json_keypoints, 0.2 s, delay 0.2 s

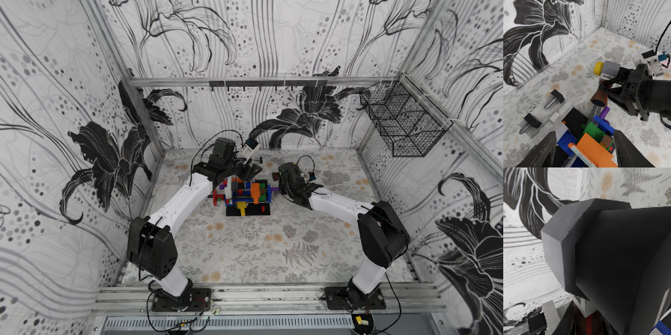R 437 -77 161, 82 11 -56, -54 -14 -83, 26. L 403 47 273, 52 -66 -54, -79 -62 0, 55. Camera -129 58 895, 64 0 -77, -1 -100 -1
{"right": {"points": [338.6, -90.9, 227.8, 449.8, -73.9, 180.1, 424.8, -80.3, 141.9]}, "left": {"points": [340.9, 126.5, 337.7, 373.8, 24.0, 272.9, 432.5, 70.1, 272.8]}}

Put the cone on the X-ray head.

{"right": {"points": [359.6, -89.1, 244.8, 448.1, -79.6, 163.8, 433.8, -83.2, 150.2]}, "left": {"points": [340.9, 126.5, 337.8, 373.4, 23.6, 273.0, 433.0, 70.5, 272.8]}}
